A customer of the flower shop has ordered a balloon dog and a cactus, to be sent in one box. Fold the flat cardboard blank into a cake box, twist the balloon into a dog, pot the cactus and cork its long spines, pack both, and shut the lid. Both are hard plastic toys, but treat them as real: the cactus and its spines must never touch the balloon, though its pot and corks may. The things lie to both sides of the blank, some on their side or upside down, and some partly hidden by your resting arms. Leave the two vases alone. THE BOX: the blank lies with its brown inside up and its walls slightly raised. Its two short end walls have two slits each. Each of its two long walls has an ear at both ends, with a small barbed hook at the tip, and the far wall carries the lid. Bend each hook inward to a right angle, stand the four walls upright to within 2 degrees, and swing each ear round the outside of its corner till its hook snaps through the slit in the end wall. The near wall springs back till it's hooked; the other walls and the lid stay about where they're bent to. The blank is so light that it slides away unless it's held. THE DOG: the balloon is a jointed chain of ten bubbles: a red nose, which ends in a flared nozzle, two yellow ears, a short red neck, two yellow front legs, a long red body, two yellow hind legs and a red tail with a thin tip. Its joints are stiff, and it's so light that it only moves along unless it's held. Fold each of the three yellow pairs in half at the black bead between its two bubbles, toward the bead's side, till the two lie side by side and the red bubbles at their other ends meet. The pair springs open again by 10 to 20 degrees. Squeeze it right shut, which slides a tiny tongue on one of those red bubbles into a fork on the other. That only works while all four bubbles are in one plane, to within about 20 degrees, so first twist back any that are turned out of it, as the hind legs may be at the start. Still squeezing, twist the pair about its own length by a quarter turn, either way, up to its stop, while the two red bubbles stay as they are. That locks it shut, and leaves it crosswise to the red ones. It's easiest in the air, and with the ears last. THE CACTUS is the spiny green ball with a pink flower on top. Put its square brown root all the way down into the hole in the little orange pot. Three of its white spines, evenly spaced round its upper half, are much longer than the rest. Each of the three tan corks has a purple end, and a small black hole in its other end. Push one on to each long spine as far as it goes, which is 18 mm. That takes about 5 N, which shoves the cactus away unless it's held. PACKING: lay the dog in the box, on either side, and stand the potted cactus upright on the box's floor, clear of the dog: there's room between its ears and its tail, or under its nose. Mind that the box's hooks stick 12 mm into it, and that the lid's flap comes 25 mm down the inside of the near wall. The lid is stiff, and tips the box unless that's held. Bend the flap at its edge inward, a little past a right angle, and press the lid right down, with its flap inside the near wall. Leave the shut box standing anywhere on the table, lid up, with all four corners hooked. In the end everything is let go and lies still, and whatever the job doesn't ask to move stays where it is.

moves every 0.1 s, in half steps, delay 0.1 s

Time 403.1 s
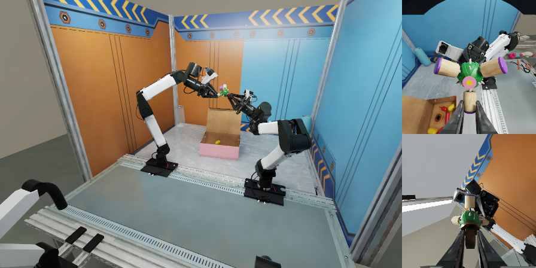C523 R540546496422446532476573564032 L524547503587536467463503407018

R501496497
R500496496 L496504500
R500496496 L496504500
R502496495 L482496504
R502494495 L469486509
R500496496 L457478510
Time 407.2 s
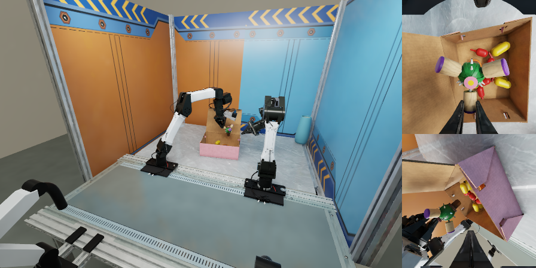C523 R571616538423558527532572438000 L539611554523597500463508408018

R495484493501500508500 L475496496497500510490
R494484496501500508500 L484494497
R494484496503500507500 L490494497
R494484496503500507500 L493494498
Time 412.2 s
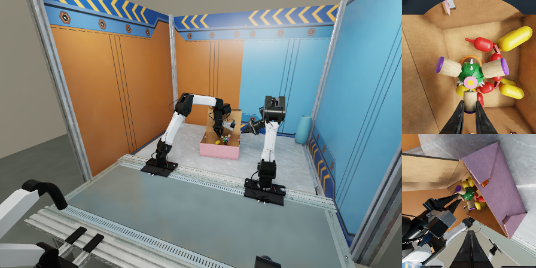C523 R570614537421555527530573439000 L536629555516599497466503406018

L503514501
L503510501
L503506501
hold
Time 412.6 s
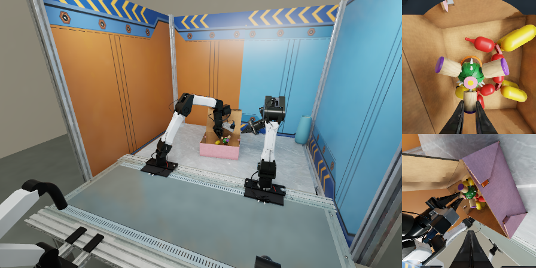C523 R570614537421555527530573439000 L536631555516599497466503406018

hold
hold
hold
L499510498
L499516498
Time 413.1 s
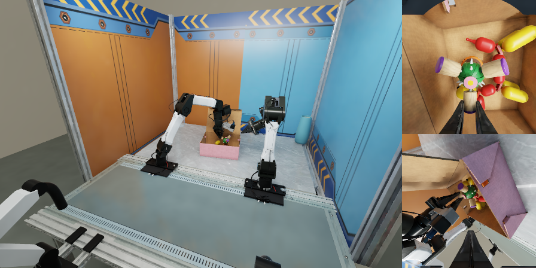C523 R570614537421555527530573439000 L536631555517599497466503406018

L499520498
L502518499
L504514500501500497490
L504512500
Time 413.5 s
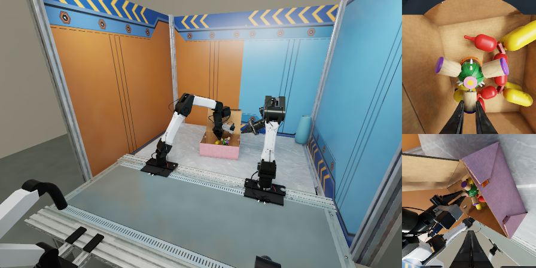C523 R570614537421555527530573439000 L535634555516599497466503406018

L504514500
L504510500
L504506500
L504506500
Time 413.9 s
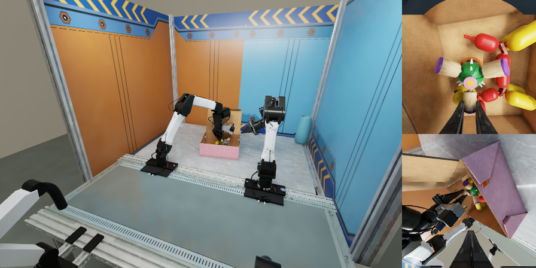C523 R570614537421555527530573439000 L535636555517599498466503406018

L504506499
L504506499
L504506499
L504506499
L504506499
L504506499
L504506499
L504506499
L502506499
L502506499
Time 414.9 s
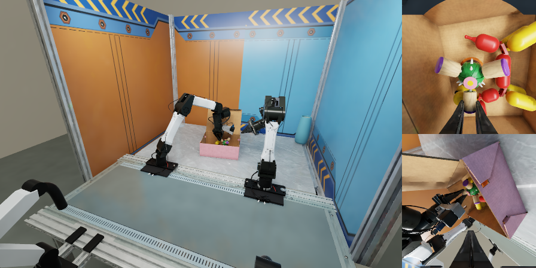C523 R570614537421555527530573439000 L535636555517598498466504406018

L500506500
L500506500
L500506500
L501506497
L501506497
L499506498
L500506500
L500506500
L500506500
L501506497
L501506497
L501506497
L500506500
L500506500
L500506500
L500502500
L500500500
L500500500498500501523
L502500499498500501523
L501500497498500501519
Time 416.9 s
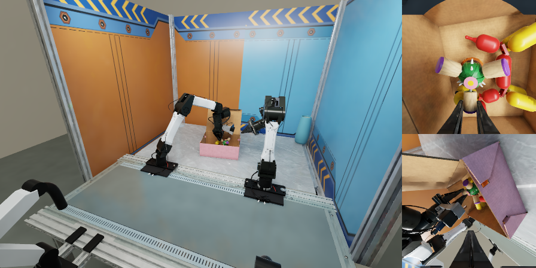C523 R570614537421555527530573439000 L536636555518598498466504406030

hold
L497502497
L497500497
L494486496
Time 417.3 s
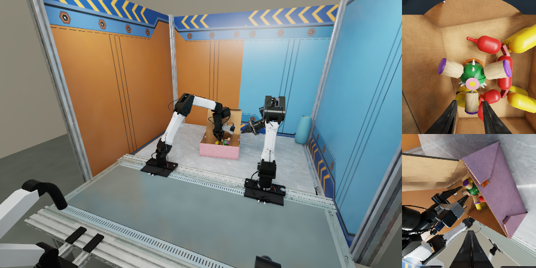C523 R570614537421555527530573439000 L536636555519598499466505406040

L490472495
L488456496
L489442498
L489424498
L484414497
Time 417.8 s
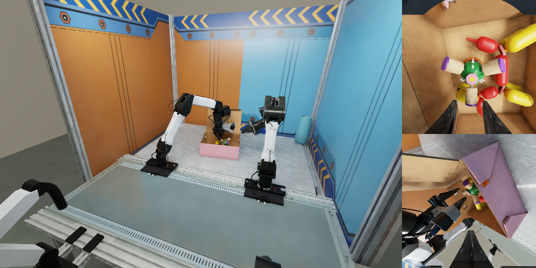C523 R570614537421555527530573439000 L536632555518598498466505406040

L483392496
L480378493
L484378502492474490461
L485396510484448480461
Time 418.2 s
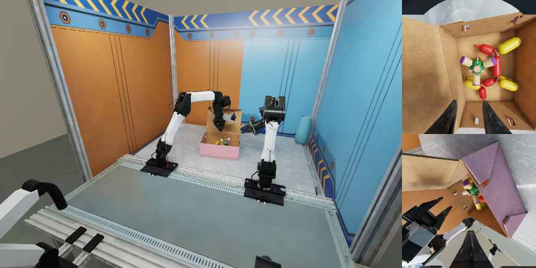C523 R570614537421555527530573439000 L538613557524597502468510406028

L483416517475426473484
L492396524476414460500
L504370528483408449500
L513354534488406440500
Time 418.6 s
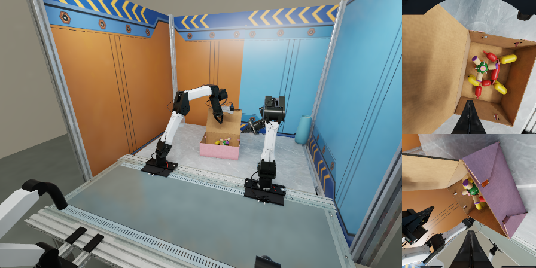C523 R570614537421555527530573439000 L536604561533594503501503400000

L515364541488406438500
L517382551486404439500
L518408564485404442500
L515422574486402441500
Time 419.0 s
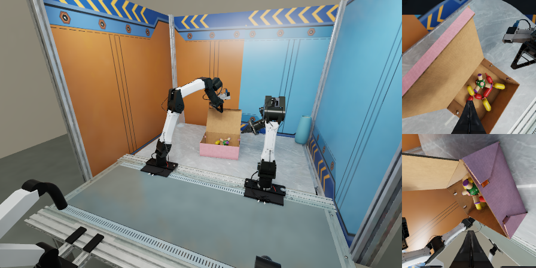C523 R570614537421555527530573439000 L538586566553583519545492411000

L511432588489400442500
L508430595492400439500
L507428604498398437500
L501430606500396436500
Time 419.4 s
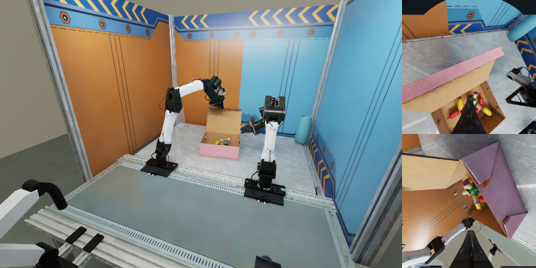C523 R570614537421555527530573439000 L540583575557573538576472441000

L498430610500396436500
L498432608500396436500
L499448582501424451500
L502464557503450467500
